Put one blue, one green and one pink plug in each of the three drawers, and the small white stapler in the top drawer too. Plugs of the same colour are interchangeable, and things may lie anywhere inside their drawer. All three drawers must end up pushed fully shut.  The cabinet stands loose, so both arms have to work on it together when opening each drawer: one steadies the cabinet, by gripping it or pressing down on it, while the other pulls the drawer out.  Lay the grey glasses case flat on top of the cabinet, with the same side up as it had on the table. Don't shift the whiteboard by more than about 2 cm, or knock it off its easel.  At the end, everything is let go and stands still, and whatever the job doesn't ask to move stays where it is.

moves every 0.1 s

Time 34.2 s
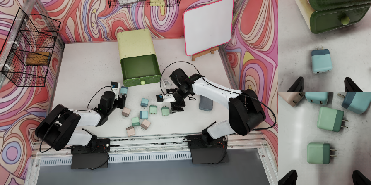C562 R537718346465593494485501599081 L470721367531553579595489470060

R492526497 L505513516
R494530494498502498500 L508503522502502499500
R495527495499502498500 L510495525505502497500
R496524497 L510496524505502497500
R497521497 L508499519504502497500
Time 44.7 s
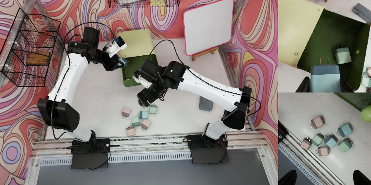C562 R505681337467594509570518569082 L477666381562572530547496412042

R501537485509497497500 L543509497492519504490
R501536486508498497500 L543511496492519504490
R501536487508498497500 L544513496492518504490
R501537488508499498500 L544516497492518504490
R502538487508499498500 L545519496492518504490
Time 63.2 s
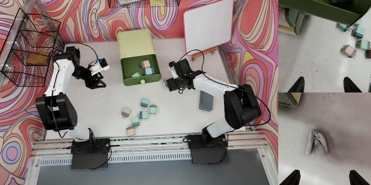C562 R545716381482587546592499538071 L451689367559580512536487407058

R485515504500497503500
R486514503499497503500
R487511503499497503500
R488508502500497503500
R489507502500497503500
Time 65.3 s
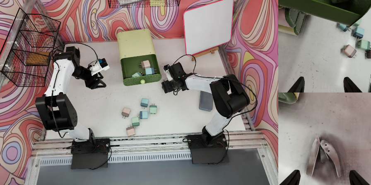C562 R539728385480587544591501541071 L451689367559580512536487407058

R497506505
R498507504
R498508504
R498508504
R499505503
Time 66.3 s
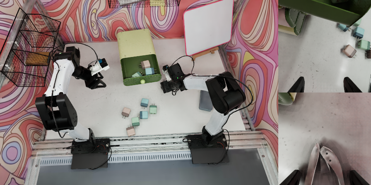C562 R538732387479587545591501541061 L451689367559580512536487407058

R500500500500500501460
R500500500500500500479
R501500500500500500481
R501500500500500500481
R501500500500500500481
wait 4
R501489499
R501477500
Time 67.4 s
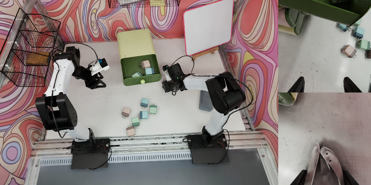C562 R538731386479587544591501541050 L451689367559580512536487407058

R504458501500500501490
R506440504501500503490
R506430506502500504490
R508431503500500504490
R506437497498500503490
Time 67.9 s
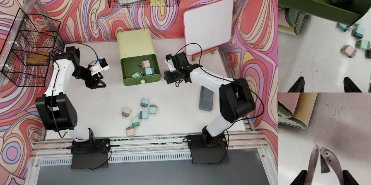C562 R538709390475584548592505540050 L451689367559580512536487407058

R504441493496499502490
R500441491496499503490
R498439491496499503490
R493439490497500504490
R489440488496500504490
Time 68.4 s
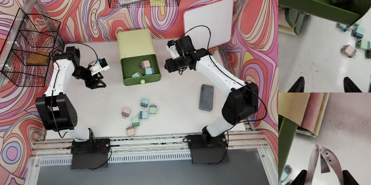C562 R536685392470583548591510541050 L451689367559580512536487407058

R478449487495499504490
R466458485494498504490
R459479484491498503490
R459494485490498501490
R467500487491500500490
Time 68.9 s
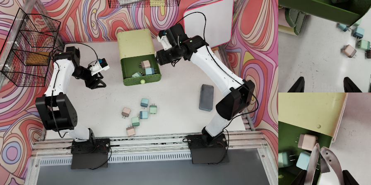C562 R523671389463582544588516544050 L451689367559580512536487407058

R467501490493500500490
R465500492495500501490
R466499494496500501490
R465503495497500501490
R464505496497501501490
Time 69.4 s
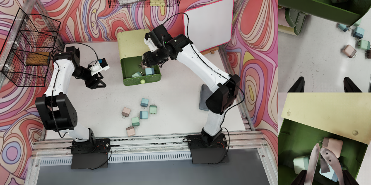C562 R506673386460584536586521546050 L451689367559580512536487407058

R469505496
R468507498498501500490
R467509499498501500490
R477505501
R478509500499501500490
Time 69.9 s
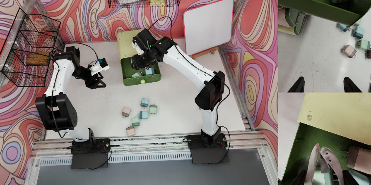C562 R493677385458585532585524547050 L451689367559580512536487407058

R481509501
R482506502
R485509504
R490510505
R494510507
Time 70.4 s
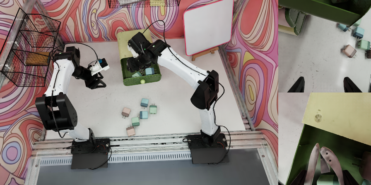C562 R487682384458585531585525546050 L451689367559580512536487407058

R496512506
R497512504
R497511504
R497512504
R498512504
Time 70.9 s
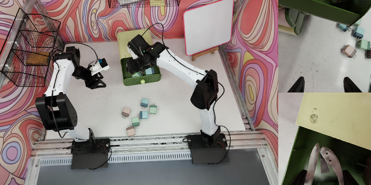C562 R486685385458585531585525546050 L451689367559580512536487407058

R497512504
R498512503
R499509503
R499506502
R499505502
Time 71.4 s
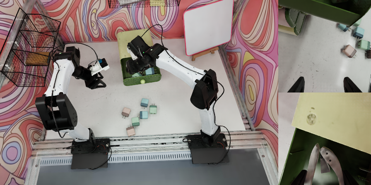C562 R485687386457585532585526546050 L451689367559580512536487407058

R500505501
R500505501
R500505501
R500504500
hold
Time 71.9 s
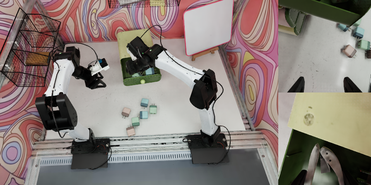C562 R485688386459585533586524546050 L451689367559580512536487407058

hold
hold
hold
R500499500500499501514 L504493513501498499500
R500499500500499501511 L508486525502496498500
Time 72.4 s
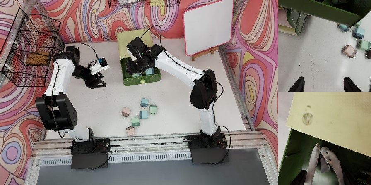C562 R485689386459585533586524545056 L451688369559580513536488408058

R500499500499499500508 L511481534503495497500
R500498499 L514480537503495496500
R500498499 L515480537503494495500
R501498500 L515480537502493495500
R501493500 L516480537502493495500
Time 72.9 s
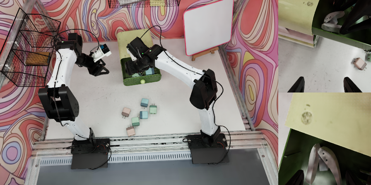C562 R485689386459585533586524545060 L455680384561577521542491410058

R500490500 L516479538503493495500
R500488500 L516480538503493495500
R501487499 L516481538503493495500
R502488499 L517482539503493495500
R502488498 L517482539503493495500
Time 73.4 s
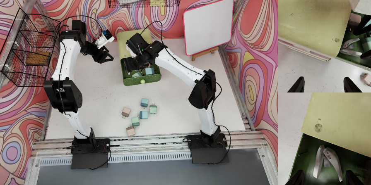C562 R485683387458584534586524546060 L460672399562573529548494413058

R504486494500501499500 L518483540504493495493
R506484489502502498500 L519484541504493495493
R507481486503503498500 L519485540504493495500
R509475480506505498500 L521487541504492496500
R512468476509507499500 L523488541505492496500
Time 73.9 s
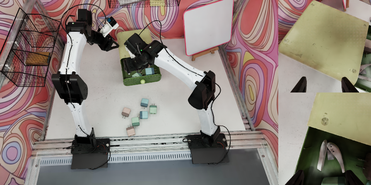C562 R485680383461585535587521545060 L467666414564567537554495416051

R515464474511508499500 L523490540505491496500
R518467474513509499500 L525493540505490497500
R519473476513510499500 L527495540506489497500
R519479478513511499500 L528496539506489497500
R519479476516513500493 L528508533506490498500
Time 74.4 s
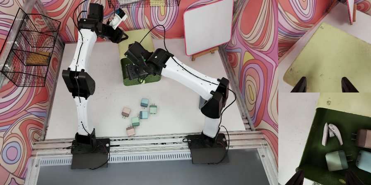C562 R489673372466582546590514542060 L478664425564563544559495420051

R521479472519514501493 L526518528506490498500
R518481481516512501500 L516517521505492499500
R519487483518514503500 L506505516506493500500
R521495484520516503500 L499482514510494499500
R525514485522517501500 L497490509507495500500
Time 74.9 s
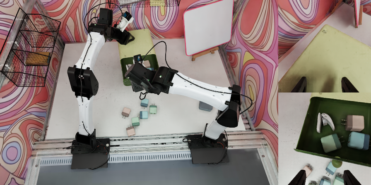C562 R496674358475573564594503534054 L485672431563562548564495423051

R521518488523516503500 L496497506506496500500
R518521505523517505500 L496500505506497500500
R515521516522516507500 L496502504505497501500
R508506518517513508500 L496501504504497501500
R502499522513509508500 L496505503503497501500
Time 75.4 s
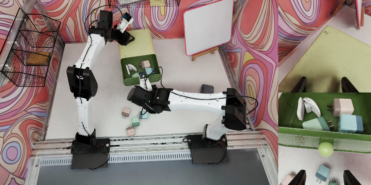C562 R501687357484560578597497522054 L485673432563559550564497423051

R498496527510506508500 L495509502502497502500
R499500531507504505500 L496512501501497502500
R502503533505504501500 L495516501500497502500
R498501538504502500500 L495515501499497502500
R495499541503500500500 L495515501498497503500
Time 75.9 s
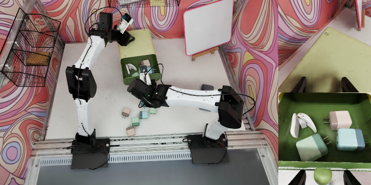C562 R500689368486555582599500517054 L486673433564556553564500423051

R493495540503500501500 L495515500497497503500
R491491543504499503500 L495515500496497503500
R490489543504499503500 L495515500497497503500
R490490540504499503500 L495515500497497503500
R491490537504499503500 L495515500497497503500
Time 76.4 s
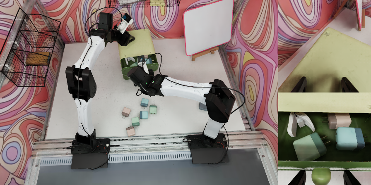C562 R498690383487555583599499516054 L486673433564556553564500423051

R492490532503498503500 L496514499496497503500
R492490528503498502500 L496514499495497503500
R493490525503499502500 L496513499495498502500
R494491521503499503500 L496513499495498502500
R496492518503500503500 L497513498496498502500
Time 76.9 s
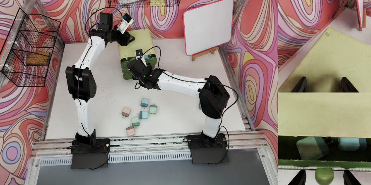C562 R496689392486554583598499518054 L486674433563556554564501423051

R497492516503500503500 L498511499496499501500
R497492516503500502500 L498511499496499501500
R497492516503500502500 L498511499496499501500
R497492516503501502500 L498511499496499501500
R498492514503501503500 L498511499496499501500
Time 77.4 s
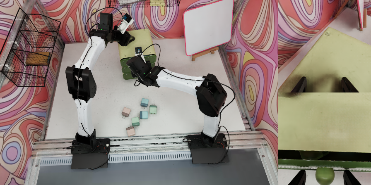C562 R495689396485554583598499518054 L486674433563556554565502424051

R498492511503501503500 L498510499496499501500
R499492509503500502500 L498510499496499501500
R499492508503501502500 L498510499496499501500
R499492508503501502500 L498510499496499501500
R500492507503501503500 L498510499496499501500
